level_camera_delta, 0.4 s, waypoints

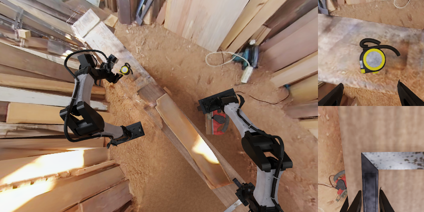R 389 826 -394, 18 96 -22, -79 0 -61, 24. L -344 768 291, 35 85 40, 76 -1 -64, 79. Camera 850, -10 99 10, 99 10 0

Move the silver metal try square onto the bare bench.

R509509505500493499482 L500500500500500500501
